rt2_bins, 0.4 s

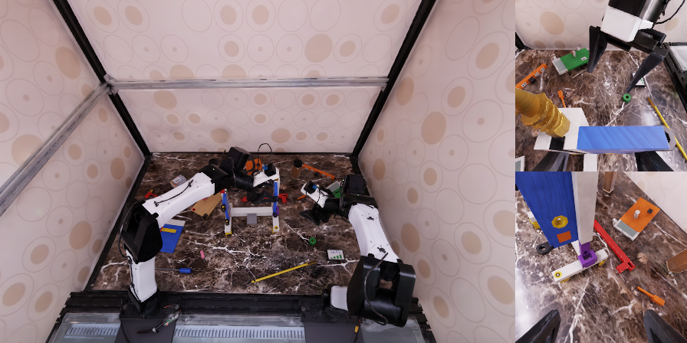R 314 -240 177, 44 64 -63, 87 -49 11, 78. L 331 -110 232, 0 -86 -51, -100 0 0, 62. Camera -121 -72 885, 64 2 -77, 2 -100 -1

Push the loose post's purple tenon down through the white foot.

0 137 133 125 122 128 138 44 128 128 128 128 128 128 198
